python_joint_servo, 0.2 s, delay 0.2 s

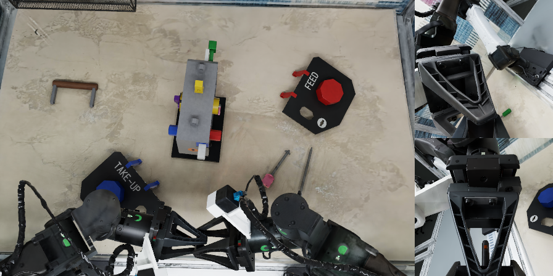R joints 56 48 38 -13 -38 21, 72 -8 263, -12 94 -31, 82 -8 -56, 45. L joints -54 49 29 9 46 63, 70 2 262, -18 -97 -13, -55 21 -81, 19. Camera 33 -11 1002, 30 0 -95, 3 -100 1
right.servo_j([0.981, 0.836, 0.668, -0.227, -0.664, 0.371])
right.gripper.move(0.045)
left.servo_j([-0.950, 0.856, 0.499, 0.159, 0.799, 1.101])
left.gripper.move(0.019)

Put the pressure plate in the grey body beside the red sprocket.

right.servo_j([0.980, 0.834, 0.674, -0.240, -0.660, 0.379])
right.gripper.move(0.001)
left.servo_j([-0.942, 0.855, 0.499, 0.160, 0.814, 1.114])
left.gripper.move(0.033)
